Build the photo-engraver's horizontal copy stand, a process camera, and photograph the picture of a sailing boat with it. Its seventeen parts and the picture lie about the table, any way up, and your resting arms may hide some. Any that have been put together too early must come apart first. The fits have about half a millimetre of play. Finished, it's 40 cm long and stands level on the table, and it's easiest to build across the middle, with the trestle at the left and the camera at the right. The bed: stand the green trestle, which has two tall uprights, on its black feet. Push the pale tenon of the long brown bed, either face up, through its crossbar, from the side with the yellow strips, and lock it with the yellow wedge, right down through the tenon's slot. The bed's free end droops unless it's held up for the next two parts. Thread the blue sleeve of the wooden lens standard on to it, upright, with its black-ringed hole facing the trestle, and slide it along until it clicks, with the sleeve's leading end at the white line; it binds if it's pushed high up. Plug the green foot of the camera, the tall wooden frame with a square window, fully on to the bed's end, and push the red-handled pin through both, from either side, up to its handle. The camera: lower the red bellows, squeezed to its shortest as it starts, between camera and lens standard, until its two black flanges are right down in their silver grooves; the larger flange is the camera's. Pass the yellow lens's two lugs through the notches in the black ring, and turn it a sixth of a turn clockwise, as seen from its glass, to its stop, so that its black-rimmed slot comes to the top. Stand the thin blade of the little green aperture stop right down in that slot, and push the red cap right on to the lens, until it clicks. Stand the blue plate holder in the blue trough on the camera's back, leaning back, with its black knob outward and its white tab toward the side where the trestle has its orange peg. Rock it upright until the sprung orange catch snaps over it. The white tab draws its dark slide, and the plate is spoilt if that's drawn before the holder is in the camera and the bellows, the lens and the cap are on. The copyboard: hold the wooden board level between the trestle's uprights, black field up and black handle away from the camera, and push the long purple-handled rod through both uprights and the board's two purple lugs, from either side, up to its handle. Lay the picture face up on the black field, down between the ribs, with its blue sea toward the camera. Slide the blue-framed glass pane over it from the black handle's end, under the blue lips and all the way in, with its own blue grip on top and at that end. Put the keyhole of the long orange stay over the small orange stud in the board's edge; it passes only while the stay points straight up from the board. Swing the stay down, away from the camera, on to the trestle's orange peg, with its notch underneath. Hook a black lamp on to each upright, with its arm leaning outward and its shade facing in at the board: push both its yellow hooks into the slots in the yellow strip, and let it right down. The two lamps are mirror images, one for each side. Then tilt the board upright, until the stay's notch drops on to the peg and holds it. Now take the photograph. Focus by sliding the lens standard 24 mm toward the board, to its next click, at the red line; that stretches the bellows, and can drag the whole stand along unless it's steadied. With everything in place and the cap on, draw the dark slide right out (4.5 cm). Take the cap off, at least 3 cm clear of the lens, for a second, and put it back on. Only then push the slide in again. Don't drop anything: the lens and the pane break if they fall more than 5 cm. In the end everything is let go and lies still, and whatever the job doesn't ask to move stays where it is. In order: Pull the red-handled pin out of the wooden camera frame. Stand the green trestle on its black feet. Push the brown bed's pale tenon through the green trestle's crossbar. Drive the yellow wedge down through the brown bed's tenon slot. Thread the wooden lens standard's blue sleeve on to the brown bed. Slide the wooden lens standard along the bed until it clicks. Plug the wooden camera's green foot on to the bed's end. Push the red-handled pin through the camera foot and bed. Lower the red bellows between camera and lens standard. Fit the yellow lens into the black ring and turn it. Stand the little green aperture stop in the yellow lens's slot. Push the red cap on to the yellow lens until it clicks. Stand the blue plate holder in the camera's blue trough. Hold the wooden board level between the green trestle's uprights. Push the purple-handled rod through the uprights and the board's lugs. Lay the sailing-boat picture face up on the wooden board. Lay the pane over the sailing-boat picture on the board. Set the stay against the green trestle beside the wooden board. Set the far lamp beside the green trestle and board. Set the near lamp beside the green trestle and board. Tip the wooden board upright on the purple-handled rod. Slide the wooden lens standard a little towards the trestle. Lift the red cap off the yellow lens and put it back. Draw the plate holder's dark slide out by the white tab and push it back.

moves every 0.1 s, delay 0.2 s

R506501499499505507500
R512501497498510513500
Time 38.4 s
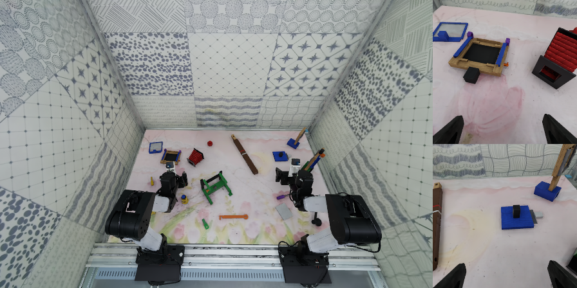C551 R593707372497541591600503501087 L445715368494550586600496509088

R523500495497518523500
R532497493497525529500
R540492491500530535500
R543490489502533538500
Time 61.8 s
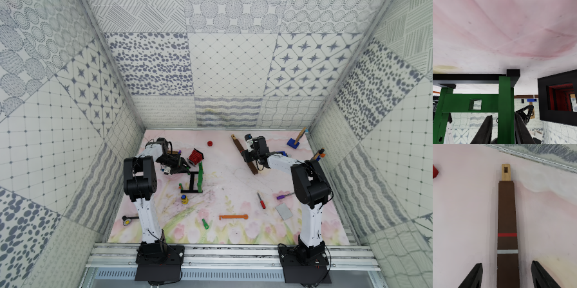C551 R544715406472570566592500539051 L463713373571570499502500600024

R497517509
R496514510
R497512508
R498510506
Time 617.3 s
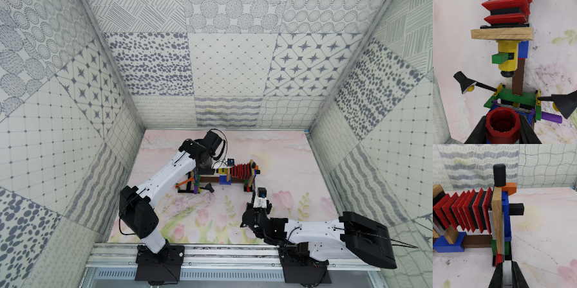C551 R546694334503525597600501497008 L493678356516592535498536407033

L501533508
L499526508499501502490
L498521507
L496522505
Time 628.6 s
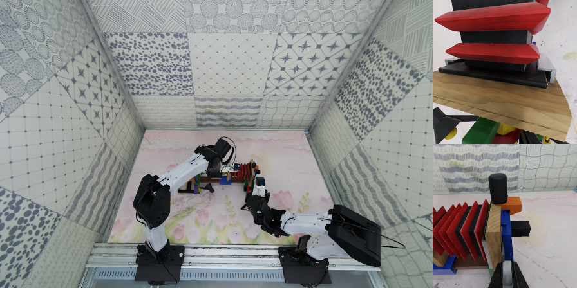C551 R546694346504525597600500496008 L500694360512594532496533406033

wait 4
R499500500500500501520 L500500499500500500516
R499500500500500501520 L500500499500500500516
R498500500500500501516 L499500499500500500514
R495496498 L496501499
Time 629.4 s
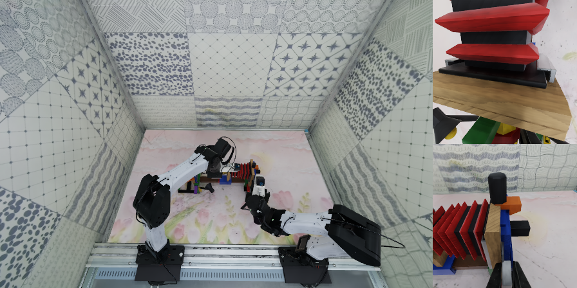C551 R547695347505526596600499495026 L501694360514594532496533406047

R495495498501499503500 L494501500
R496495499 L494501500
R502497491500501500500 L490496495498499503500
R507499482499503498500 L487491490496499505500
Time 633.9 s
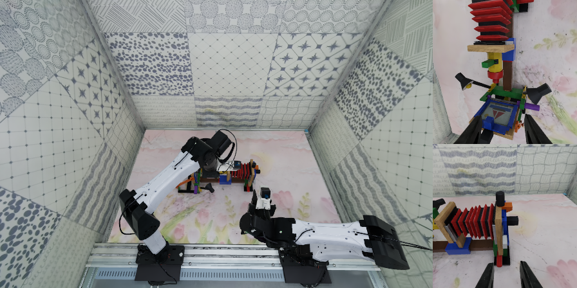C551 R546681329505524597600500495027 L497667345513594532496533406047

done
